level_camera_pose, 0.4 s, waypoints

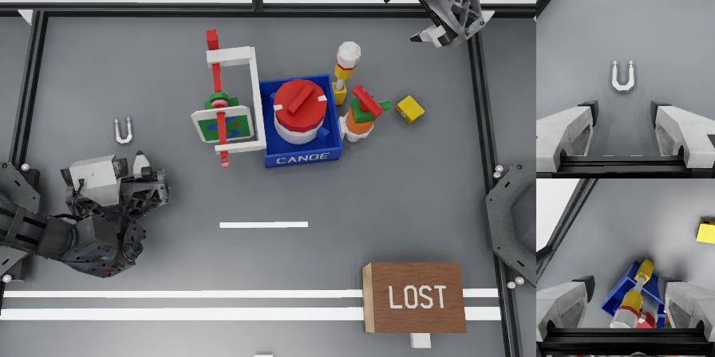R 198 637 444, -28 94 17, 59 31 -74, 63. L -254 780 268, -17 49 85, 98 2 19, 50. Camera 821, -1 96 29, 100 1 0
R549659361472594517559531426063 L437695317483549585598502519050

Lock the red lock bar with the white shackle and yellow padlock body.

R562688343488599496562504422064
